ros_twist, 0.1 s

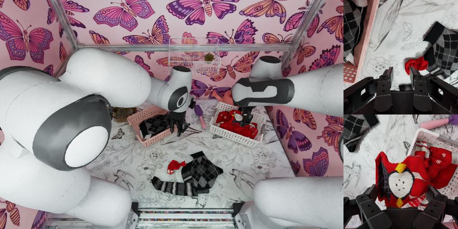R 401 -275 221, 0 1 -100, 100 -8 0, 79. L 340 47 188, -18 6 -98, -57 -82 6, 30. Camera -136 61 890, 64 1 -77, 1 -100 0

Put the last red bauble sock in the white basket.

right_twist: {linear: {x: 0.068, y: -0.105, z: -0.044}, angular: {x: 0.04, y: 0.00, z: -0.26}}
right_gripper: {position: 0.039}
left_twist: {linear: {x: -0.091, y: -0.103, z: -0.038}, angular: {x: 0.08, y: 0.11, z: 0.49}}
left_gripper: {position: 0.030}
